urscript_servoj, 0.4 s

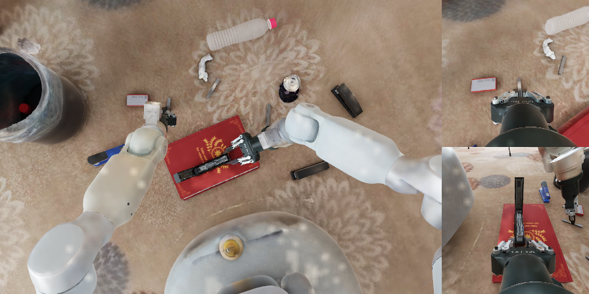R joints -27 56 -46 59 15 14 -43, 365 -58 68, -6 71 -70, 100 8 0, 30. L joints 12 -78 72 -39 -86 14 -10, 584 72 11, 45 -20 -87, -41 -91 0, 9. Camera 333 -23 1120, 7 -3 -100, -31 -95 1
servoj([-0.4779, 0.9797, -0.8062, 1.0239, 0.2692, 0.2496, -0.7451]) # right
rq_move(180) # right
servoj([0.2022, -1.3565, 1.2482, -0.6736, -1.5036, 0.2501, -0.1812]) # left
rq_move(232) # left

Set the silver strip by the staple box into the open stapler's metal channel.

rq_move(255) # right
servoj([0.2035, -1.3573, 1.2506, -0.6750, -1.5018, 0.2493, -0.1901]) # left
rq_move(255) # left
